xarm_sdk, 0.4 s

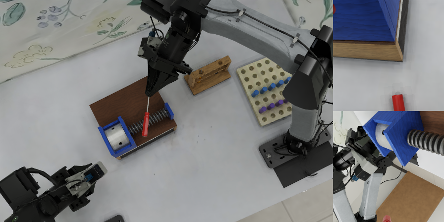R 246 14 226, -43 74 -51, -38 -67 -64, 1. L 160 225 70, 27 -64 -72, -96 -18 -21, 32. Camera 44 70 899, 21 -10 -97, -43 -90 0
right.set_servo_cartesian([246.2, 14.3, 225.9, -128.8, 34.8, 5.8])
right.set_gripper_position(10)
left.set_servo_cartesian([160.0, 225.4, 69.9, -163.9, -41.9, -90.3])
left.set_gripper_position(291)

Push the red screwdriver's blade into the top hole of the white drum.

right.set_servo_cartesian([245.1, 19.2, 233.0, -127.0, 34.6, 7.9])
right.set_gripper_position(0)
left.set_servo_cartesian([156.7, 175.2, 145.1, -126.6, -27.1, -129.8])
